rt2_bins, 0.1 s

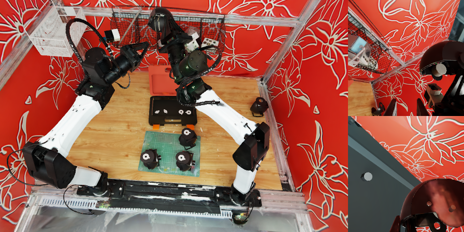R 407 33 573, 79 30 53, 27 60 -75, 4. L 401 116 471, 75 -65 14, -42 -30 86, 23. Camera -153 -9 897, 54 1 -84, 6 -100 2

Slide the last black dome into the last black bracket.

0 128 128 128 128 128 128 255 128 128 128 128 128 129 195
